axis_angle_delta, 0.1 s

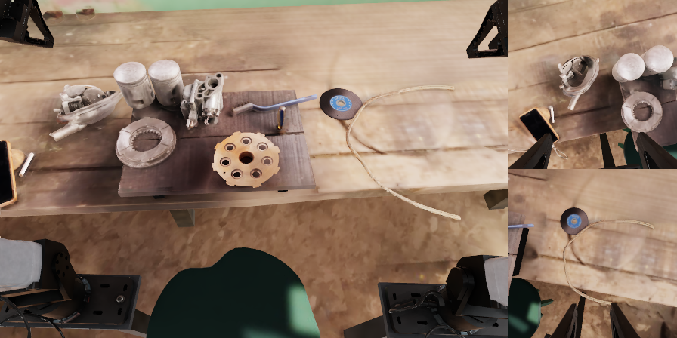R 292 -301 286, 46 12 -88, 27 -96 1, 33. L 292 342 290, 45 -5 -89, -12 -99 -1, 81. Camera -85 6 559, 53 1 -85, 3 -100 0

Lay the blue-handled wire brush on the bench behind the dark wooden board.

right position: 1.5 4.2 -1.3; rotation: 0.04 -0.04 1.00 14.0; gripper: 3.2
left position: 1.6 -1.7 -1.0; rotation: 0.00 0.05 -1.00 8.1; gripper: 8.0
